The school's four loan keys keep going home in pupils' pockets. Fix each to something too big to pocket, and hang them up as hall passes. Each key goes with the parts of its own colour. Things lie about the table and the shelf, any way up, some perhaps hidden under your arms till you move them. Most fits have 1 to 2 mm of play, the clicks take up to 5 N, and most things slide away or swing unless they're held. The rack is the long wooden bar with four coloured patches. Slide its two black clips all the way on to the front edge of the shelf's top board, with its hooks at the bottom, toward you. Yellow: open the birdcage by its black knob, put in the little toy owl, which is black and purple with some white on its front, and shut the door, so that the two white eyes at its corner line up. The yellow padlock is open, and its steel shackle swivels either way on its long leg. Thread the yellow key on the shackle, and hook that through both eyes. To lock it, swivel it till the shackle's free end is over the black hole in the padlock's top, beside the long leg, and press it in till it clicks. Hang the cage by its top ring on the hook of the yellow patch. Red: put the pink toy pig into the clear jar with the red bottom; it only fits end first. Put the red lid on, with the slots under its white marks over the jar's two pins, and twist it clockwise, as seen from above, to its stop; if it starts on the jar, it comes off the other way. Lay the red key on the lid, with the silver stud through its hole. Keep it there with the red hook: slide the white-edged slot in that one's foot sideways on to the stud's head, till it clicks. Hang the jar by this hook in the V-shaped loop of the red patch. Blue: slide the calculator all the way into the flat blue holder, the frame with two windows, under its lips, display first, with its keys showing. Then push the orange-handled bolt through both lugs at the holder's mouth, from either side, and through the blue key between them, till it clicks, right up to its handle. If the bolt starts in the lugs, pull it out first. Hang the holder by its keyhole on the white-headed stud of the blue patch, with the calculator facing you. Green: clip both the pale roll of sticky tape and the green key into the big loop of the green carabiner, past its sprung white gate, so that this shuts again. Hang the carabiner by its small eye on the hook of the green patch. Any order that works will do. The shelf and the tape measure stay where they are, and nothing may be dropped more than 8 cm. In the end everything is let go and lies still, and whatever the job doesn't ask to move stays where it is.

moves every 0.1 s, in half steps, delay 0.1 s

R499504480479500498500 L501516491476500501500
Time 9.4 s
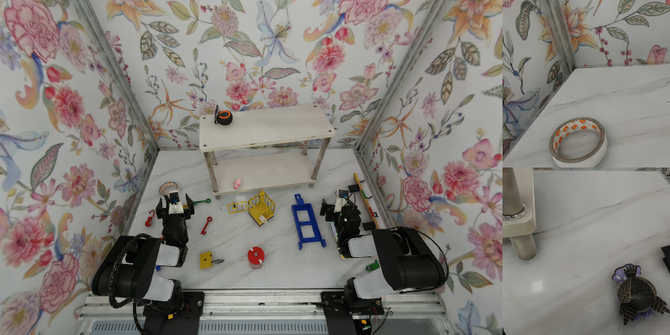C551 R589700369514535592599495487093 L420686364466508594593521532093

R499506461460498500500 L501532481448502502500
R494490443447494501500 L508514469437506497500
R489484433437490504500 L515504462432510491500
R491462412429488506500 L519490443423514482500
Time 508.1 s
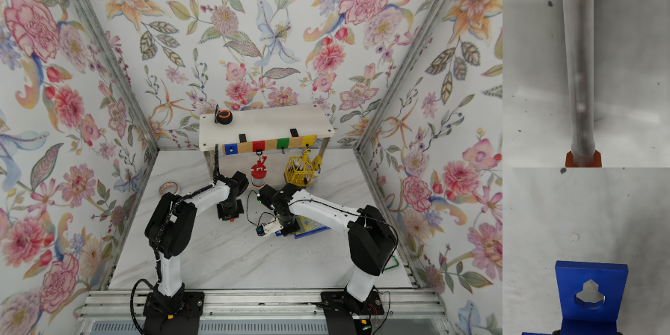C551 R532702335518598507468498595028 L477714352500600500597500524016

R445510471497444498490
R445510471497444498490
R444510468498444499490
R446510466498444499490
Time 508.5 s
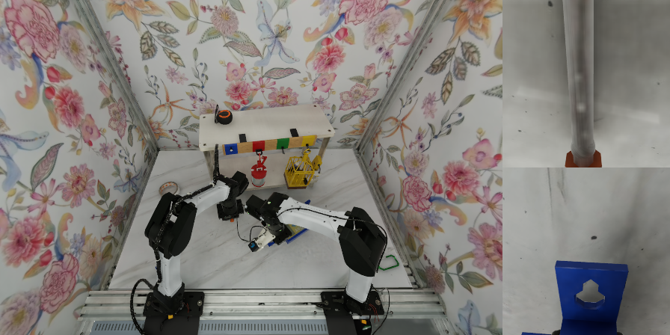C551 R522705329516598509443502582028 L477714352500600500597500524016

R448510463498444499490
R449510461499446497490
R450510460499446497490
R451512458499448497490
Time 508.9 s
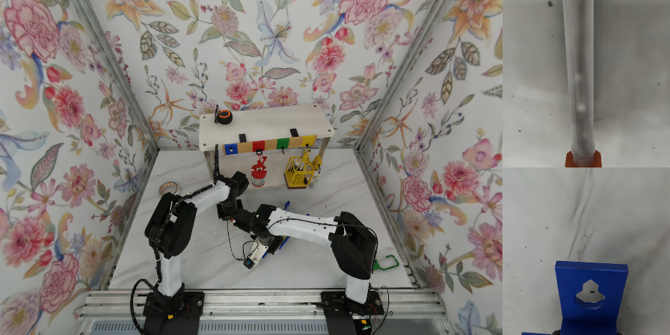C551 R514707321514598510422505562028 L477714352500600500597500524016

R453512455499450497490
R456512454499450497490
R458510451499450497490
R459510449499452497490
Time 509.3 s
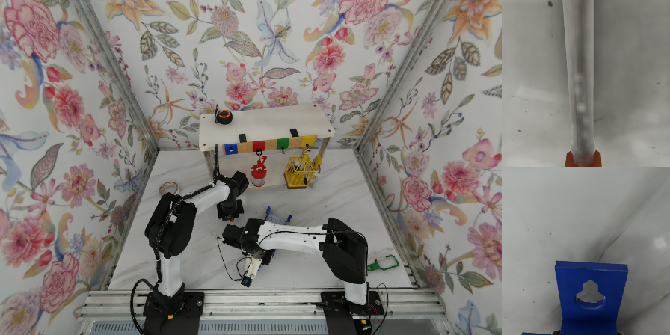C551 R506711311513599511408508539028 L477714352500600500597500524016

R472504470500466500490
R487498491502482501490
R497494508503492499490
R503492514
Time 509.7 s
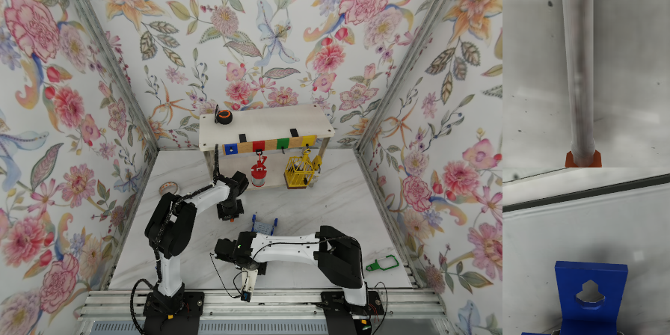C551 R502713304512599511403509522028 L477714352500600500597500524016

R503492514
R507494512
R507494512
R506494509
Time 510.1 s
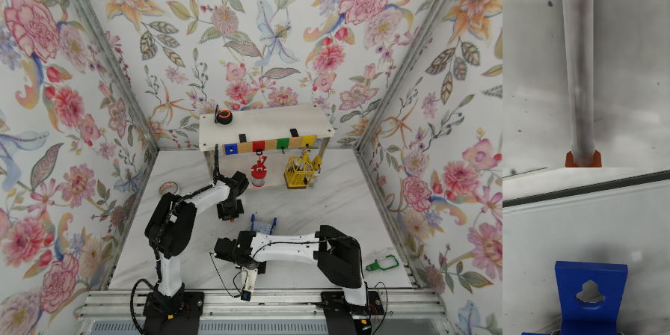C551 R501712304511599511403509521028 L477714352500600500597500524016

R504494508
R504494505
R503494502
R502494501
